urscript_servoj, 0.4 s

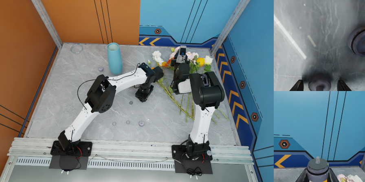R joints 9 120 53 76 18 -9, 534 -266 178, 98 -15 15, -17 -98 11, 25. L joints -50 140 121 -71 0 -111, 303 -58 15, -1 0 -100, 87 -48 -1, 47. Camera -139 -12 837, 51 0 -86, 3 -100 2
servoj([0.1653, 2.0924, 0.9204, 1.3301, 0.3153, -0.1586]) # right
rq_move(186) # right
servoj([-0.8748, 2.4454, 2.1144, -1.2423, 0.0050, -1.9388]) # left
rq_move(127) # left

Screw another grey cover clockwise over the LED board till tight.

rq_move(255) # right
rq_move(213) # left
